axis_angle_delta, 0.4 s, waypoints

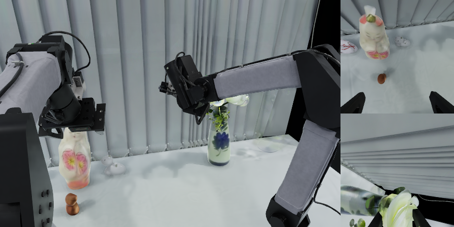R 387 -174 252, 78 -55 -31, 18 -28 94, 34. L 267 184 245, 53 -17 -83, -20 -98 6, 92. Camera -334 133 560, 87 -24 -43, -27 -96 0

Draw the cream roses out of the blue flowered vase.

right position: -0.5 0.1 2.3; rotation: -0.27 0.72 0.64 4.1; gripper: 0.0
left position: 0.9 -4.9 -1.3; rotation: -0.36 -0.87 -0.34 11.9
